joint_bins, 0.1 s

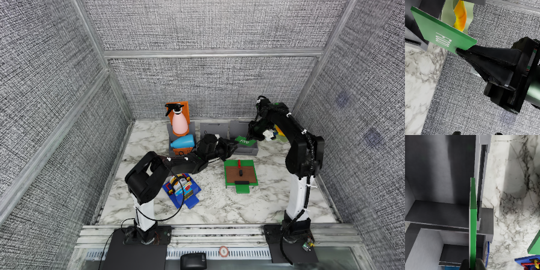R joints 8 120 112 -73 -19 102, 430 -186 155, 12 35 -93, -99 6 -10, 3. L joints -44 105 60 33 17 -98, 351 -101 200, 46 -86 -20, 27 -8 96, 25. Camera -156 56 856, 66 1 -75, -1 -100 -2

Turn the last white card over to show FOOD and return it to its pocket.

128 127 128 129 128 128 0 128 128 128 128 128 128 69
